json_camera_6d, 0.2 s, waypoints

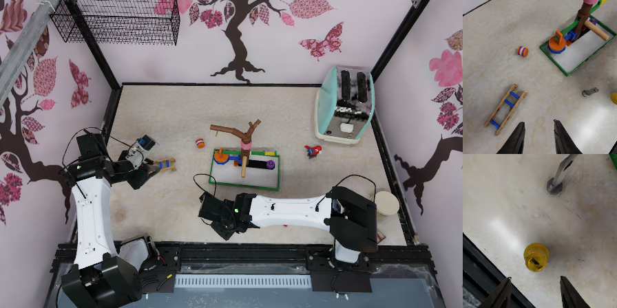R -20 225 861, -20 33 92, 63 -67 38, 51. L -238 37 803, 50 -8 86, 70 62 -34, 31. Camera 918, 0 -49 -87
{"right": {"position": [-0.020, 0.225, 0.861], "rotation": [-0.746, -0.661, 0.078, 0.635, -0.672, 0.382], "gripper": 0.051}, "left": {"position": [-0.238, 0.037, 0.803], "rotation": [0.510, -0.776, -0.371, 0.701, 0.625, -0.343], "gripper": 0.031}}

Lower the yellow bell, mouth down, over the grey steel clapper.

{"right": {"position": [-0.020, 0.225, 0.861], "rotation": [-0.748, -0.659, 0.074, 0.630, -0.671, 0.391], "gripper": 0.052}, "left": {"position": [-0.237, 0.037, 0.802], "rotation": [0.507, -0.777, -0.372, 0.704, 0.623, -0.342], "gripper": 0.031}}
